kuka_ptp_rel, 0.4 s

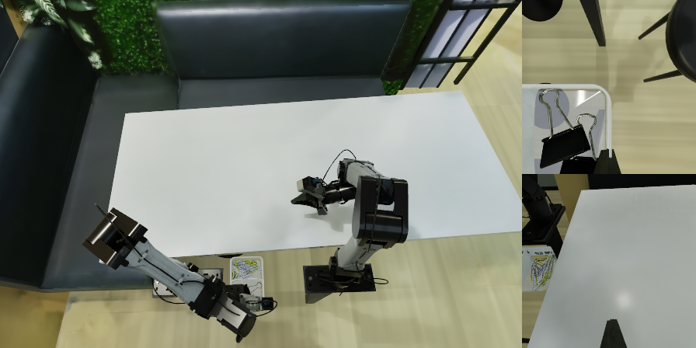R joints -8 96 46 -62 -65 -112, 216 -105 102, -3 92 -39, 100 2 -2, 0. L joints -122 63 19 -31 -12 -31, -67 56 0, 4 -34 -94, -100 -1 -4, 2. Camera -134 -10 965, 46 1 -89, -2 -100 -2

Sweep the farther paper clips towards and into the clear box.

L: PTP_REL {A1 17.87, A2 -12.05, A3 6.46, A4 -15.12, A5 6.91, A6 17.30}
L: GRIP(0.0)
